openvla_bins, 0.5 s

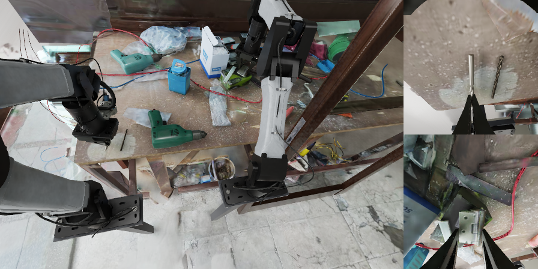R 179 -275 722, -9 54 83, 89 42 -18, 39. L -300 25 543, -10 54 84, 99 7 7, 4. Camera 525, 9 -52 -85

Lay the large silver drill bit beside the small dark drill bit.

128 131 132 128 128 128 0 127 131 132 128 128 128 0
